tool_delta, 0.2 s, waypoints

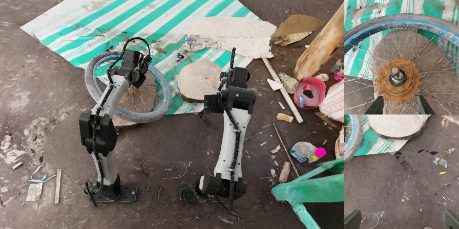R 198 655 424, 1 88 47, 100 -1 0, 94. L -160 751 653, 0 77 64, 76 41 -50, 40. Camera 981, 2 86 50, 100 -2 0

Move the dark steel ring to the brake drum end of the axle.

L515494510505504504500
